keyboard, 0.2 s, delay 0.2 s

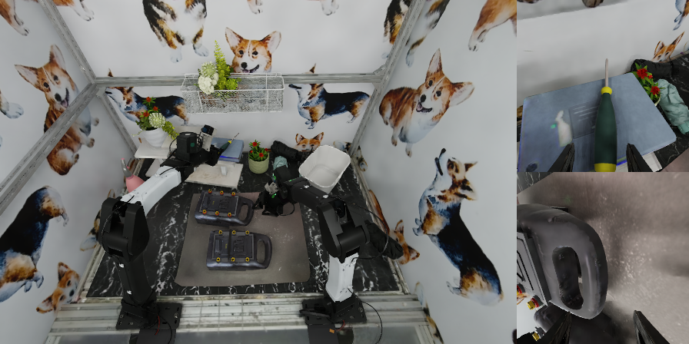R -4 807 480, -65 76 4, 75 65 -8, 52. L -178 648 676, 42 42 80, 88 0 -47, 43. Camera 880, -1 76 65, 100 1 0

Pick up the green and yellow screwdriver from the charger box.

L> d2 f4 w4
